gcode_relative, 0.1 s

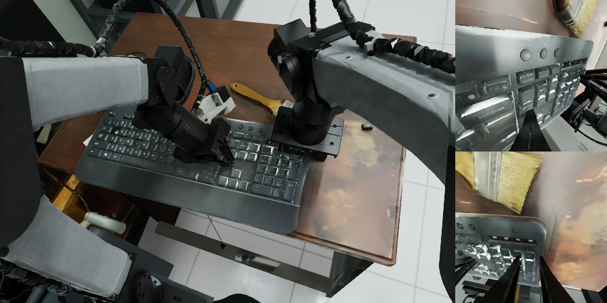R 305 55 38, -2 12 -99, 7 -99 -12, 31. L 266 174 26, 5 -52 -85, 5 -85 52, 0. Camera 49 -1 547, 39 31 -87, 35 -92 -17

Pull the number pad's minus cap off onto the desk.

T1 G91 G1 X0.0 Y-0.1 Z0.3 A0.0 B0.0 C0.0 S30.5
